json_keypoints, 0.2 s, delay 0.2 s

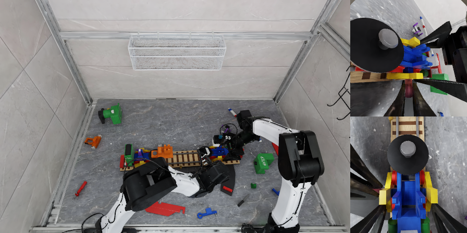R 353 -174 54, -2 50 -87, 100 6 1, 80. L 291 -143 53, 73 -45 -51, 5 -71 70, 14. Camera -120 65 888, 64 -1 -77, 0 -100 1
{"right": {"points": [356.1, -233.5, 158.3, 303.4, -177.1, 53.7, 403.0, -170.8, 54.6]}, "left": {"points": [203.7, -89.2, 114.5, 292.1, -155.3, 64.6, 290.4, -131.2, 41.0]}}

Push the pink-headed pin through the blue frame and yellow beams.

{"right": {"points": [355.7, -233.8, 158.2, 297.5, -177.8, 53.6, 408.3, -170.8, 54.6]}, "left": {"points": [205.0, -89.7, 115.0, 292.4, -162.1, 69.6, 290.1, -128.8, 36.4]}}
